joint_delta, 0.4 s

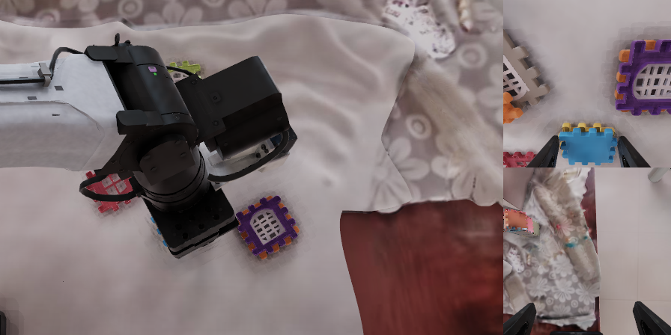R joints -12 76 98 -85 -7 -11, 270 -438 310, 45 2 -89, 1 -100 -2, 95. L joints -70 106 64 -49 0 -3, 107 109 21, 0 2 -100, -92 -38 -1, 58. Camera -118 13 711, 36 4 -93, -11 -99 -9

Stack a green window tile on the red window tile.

L510476565411504477508
